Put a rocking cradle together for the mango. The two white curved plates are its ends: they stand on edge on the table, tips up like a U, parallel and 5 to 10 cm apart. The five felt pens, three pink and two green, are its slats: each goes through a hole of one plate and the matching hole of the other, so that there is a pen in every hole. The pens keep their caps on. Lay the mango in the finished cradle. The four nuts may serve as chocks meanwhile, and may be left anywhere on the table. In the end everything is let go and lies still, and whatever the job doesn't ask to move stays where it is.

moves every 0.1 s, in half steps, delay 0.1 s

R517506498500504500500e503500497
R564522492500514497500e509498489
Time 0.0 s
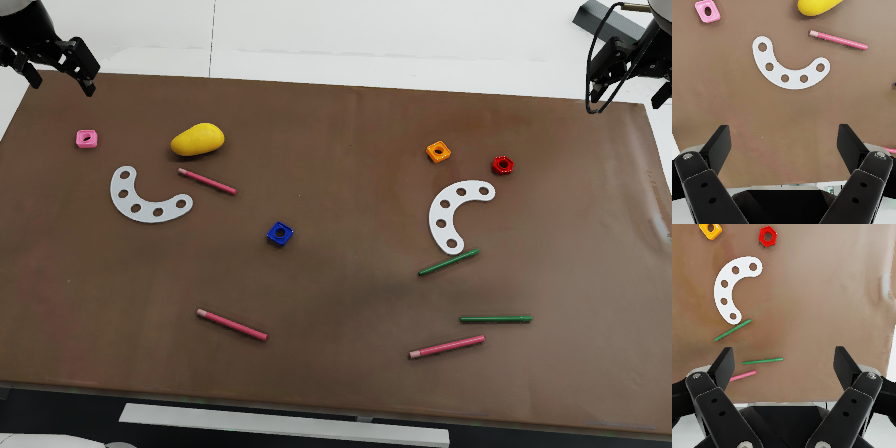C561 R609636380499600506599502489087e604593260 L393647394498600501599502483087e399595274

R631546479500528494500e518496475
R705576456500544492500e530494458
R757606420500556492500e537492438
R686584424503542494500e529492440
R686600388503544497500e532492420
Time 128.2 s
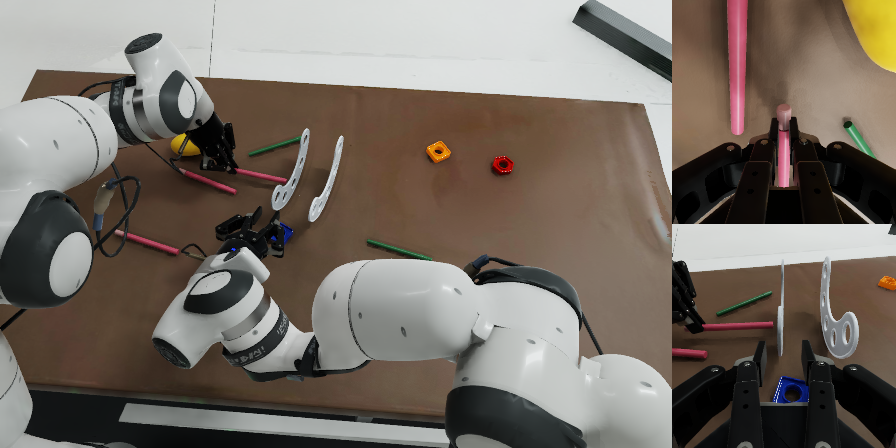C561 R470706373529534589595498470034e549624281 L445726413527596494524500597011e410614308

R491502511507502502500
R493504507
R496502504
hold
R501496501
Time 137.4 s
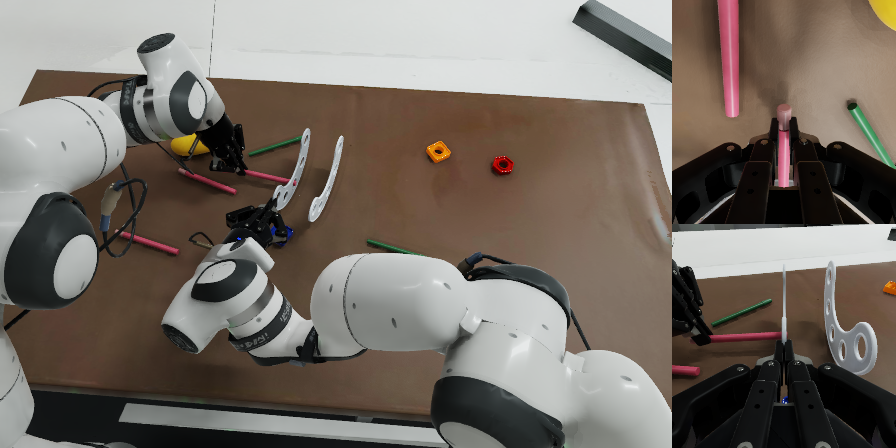C561 R472709381530531590595499468004e548627283 L450726412527596493524501597011e412614309

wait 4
L506500497
L511500498501502499490
L517500495
L520500495
L520498495
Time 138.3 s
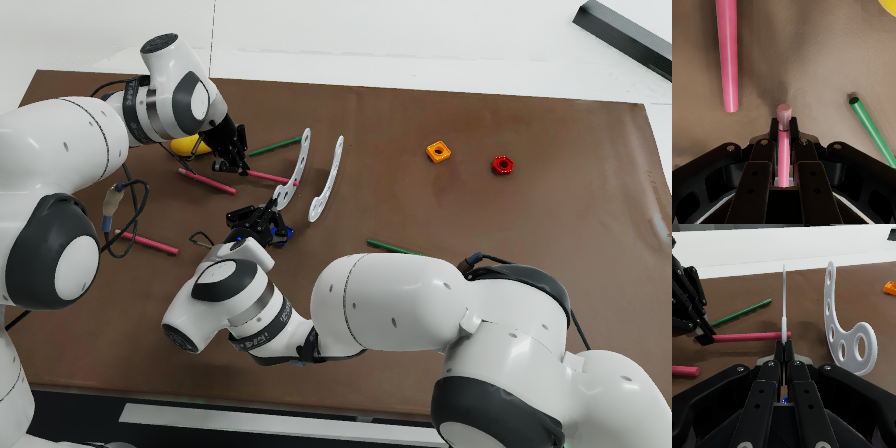C561 R472709381530531590595499468004e548627283 L452726411527596492525501597011e412614309

L521498496
L521498496
L523498495
L523498495
L524498497
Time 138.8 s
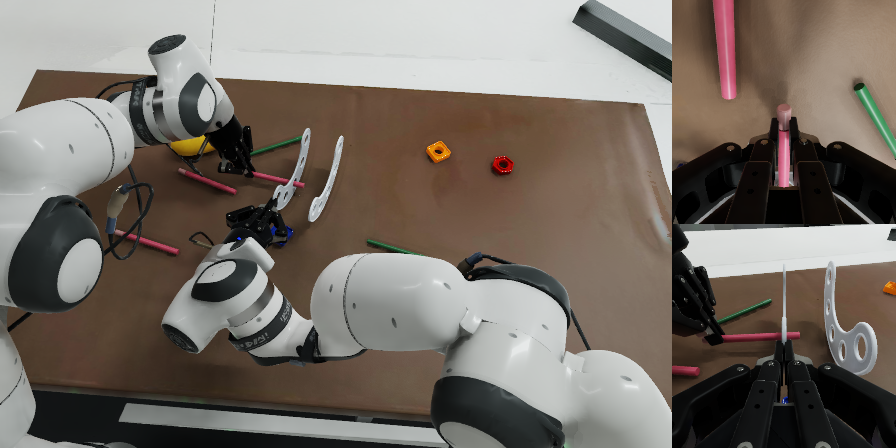C561 R472709381530531590595499468004e548627283 L455726410527596492526501597011e413614308

L524498497
L524498497
L523498498
L523498498
L523498498
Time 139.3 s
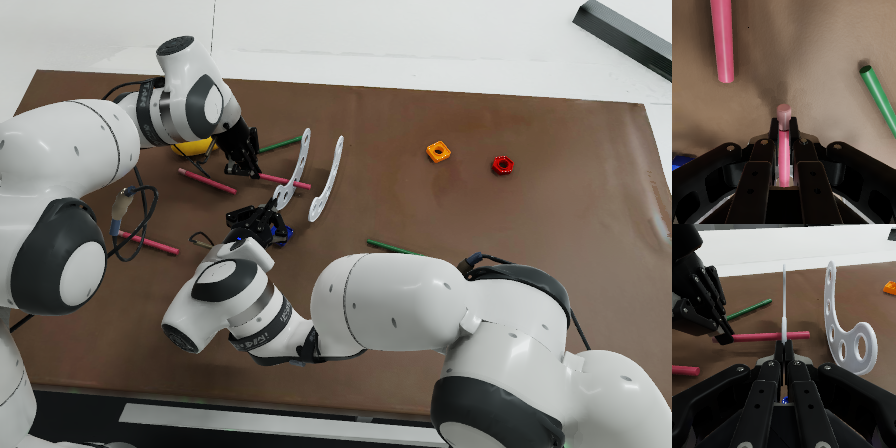C561 R472709381530531590595499468004e548627283 L458726409527596492526501597011e414614308

L523498498
L524498497
L524500497
L523500498503500500490
L523500498
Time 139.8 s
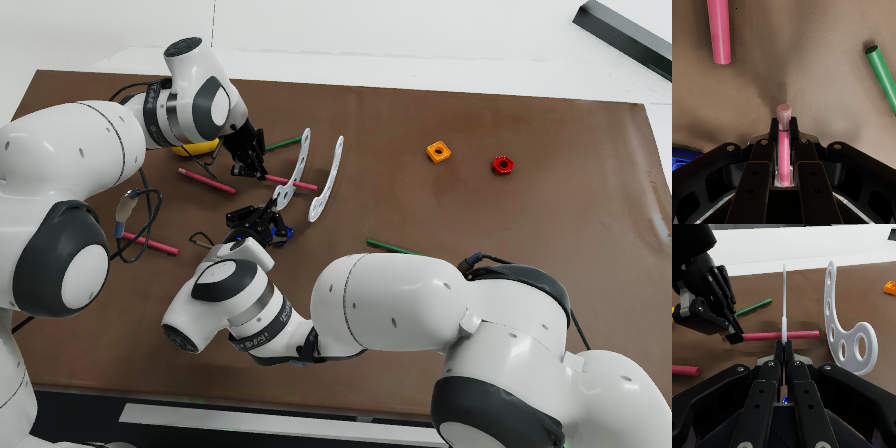C561 R472709381530531590595499468004e548627283 L462726408527596491526502597011e415614308

L521500499
L520500498
L518500499
L516500499
L514500500
